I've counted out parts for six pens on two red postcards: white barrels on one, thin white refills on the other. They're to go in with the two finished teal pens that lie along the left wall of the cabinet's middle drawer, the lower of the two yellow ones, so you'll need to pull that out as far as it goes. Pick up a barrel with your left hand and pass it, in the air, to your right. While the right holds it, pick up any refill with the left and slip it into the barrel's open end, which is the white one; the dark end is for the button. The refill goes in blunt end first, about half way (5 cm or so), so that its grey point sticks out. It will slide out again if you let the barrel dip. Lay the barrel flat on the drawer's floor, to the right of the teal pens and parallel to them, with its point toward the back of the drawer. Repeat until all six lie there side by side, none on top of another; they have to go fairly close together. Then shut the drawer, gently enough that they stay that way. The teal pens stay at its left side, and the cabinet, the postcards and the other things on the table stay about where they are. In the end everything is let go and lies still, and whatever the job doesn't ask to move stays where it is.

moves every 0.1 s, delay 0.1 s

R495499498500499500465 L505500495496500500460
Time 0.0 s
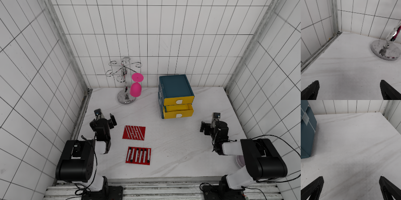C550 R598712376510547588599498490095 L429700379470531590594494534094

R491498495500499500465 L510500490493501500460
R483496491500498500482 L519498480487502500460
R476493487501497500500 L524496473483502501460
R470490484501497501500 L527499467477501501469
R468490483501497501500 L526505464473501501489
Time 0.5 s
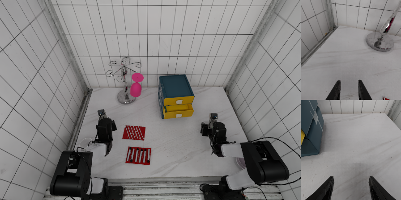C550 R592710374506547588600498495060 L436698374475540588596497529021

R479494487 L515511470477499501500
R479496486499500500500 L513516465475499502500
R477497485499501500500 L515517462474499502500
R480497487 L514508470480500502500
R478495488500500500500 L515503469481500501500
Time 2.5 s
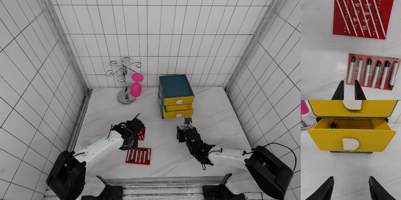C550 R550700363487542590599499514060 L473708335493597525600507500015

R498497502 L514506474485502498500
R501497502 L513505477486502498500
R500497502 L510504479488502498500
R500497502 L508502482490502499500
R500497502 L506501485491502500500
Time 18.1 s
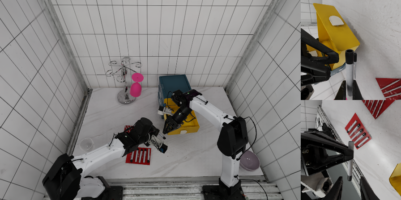C550 R522684343441570459551571549031 L514688348556563554454578457009

R492504495
R491502495
R489501495
R490502494
R489503494
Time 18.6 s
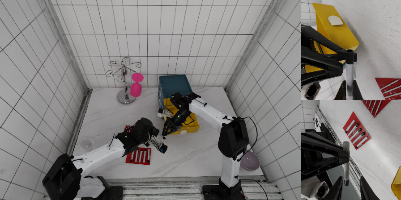C550 R522687342441570460552571548031 L513689348556563553454577457009

R491502495
R492499497
R494497498
R495496498
R495496497
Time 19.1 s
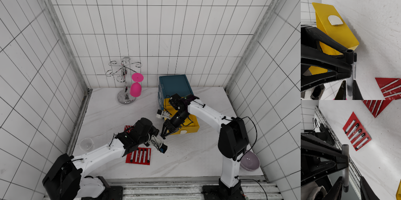C550 R520689341441570460552571548031 L513689348556563554454577457009

R495496497
R496496497
R497497498
R499498500
hold
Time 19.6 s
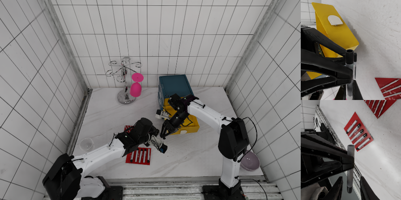C550 R519688340441570460551571549031 L513689348556563554454577457009

hold
hold
R500500500500500500469
R500500500500500500469
R500500500500500500489
R500500501500500500491
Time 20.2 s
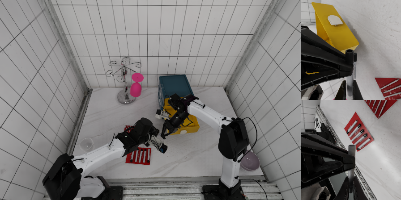C550 R519688340441570460551571549009 L513689348556563554454577457009

R500500501500500500491
R500500501500500500492
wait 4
L500500500500500500514
L500500500500500500512
L500500499500500500510
hold
R501502499
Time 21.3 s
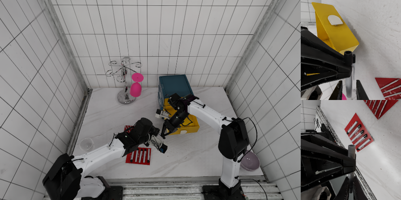C550 R519687341441570460551571549009 L513689348556563554454577457020

R501502499
R501502499 L493494494499500500500
R501502499 L487487489
R500502499 L477489489489491496500
R500502499 L471493490480484491500
R500502499 L470506497472476489500
R501502499 L473512501468472487500
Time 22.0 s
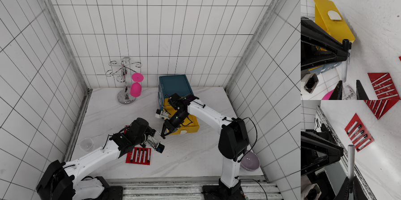C550 R519687341441570460550571550009 L507688345552567552461573445020

R501502499 L478511503467469486500
R500502499 L480511505467467486500
L480512506467465486489
L480513506468464487489
L480513506470463488494
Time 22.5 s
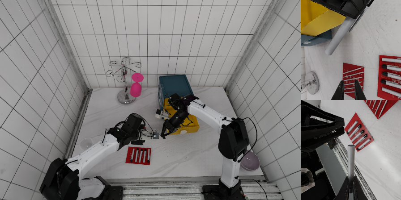C550 R519687340441570460551571549009 L496695348542580543500547412012

L481513507471462489500
L481513508472460490500
L481512509473459491500
L481512510475458492500
L481512510476457493500
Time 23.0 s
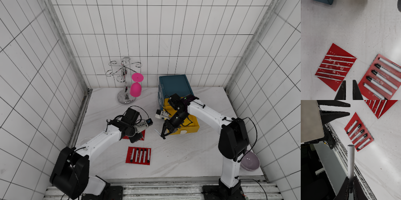C550 R519687340441570460551571549009 L487703351531590532549514414009

L481513510477456495500
L480513511478456496500
L479514512480455498500
L478514513481454500500
L477514514482453502500
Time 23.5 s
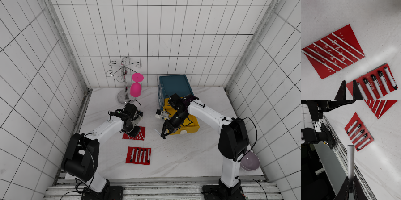C550 R519687340441570460551571549009 L480709355522595521584492446009

L477514514483452504500
L475515514485452506500
L475515513485452507500
L477518511488457508500
L478519509490462508500
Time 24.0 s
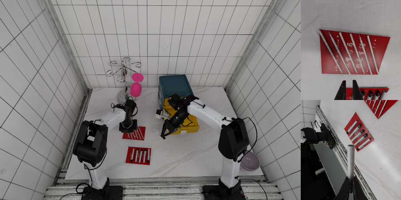C550 R519687340441570460551571549009 L473717362509599509599490508009

L484522504493474506500
L488523502495483505500
L491515502498491504500
L493509501499495503500
L493504500499498503500
